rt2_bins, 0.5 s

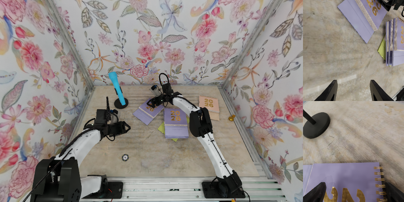R 569 54 27, 31 71 -63, 75 -59 -29, 90. L 297 212 97, 41 -52 -75, -1 -82 57, 50. Camera -61 60 798, 64 0 -77, 0 -100 0

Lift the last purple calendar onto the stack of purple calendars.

0 94 160 147 133 122 164 7 134 127 126 128 127 128 120
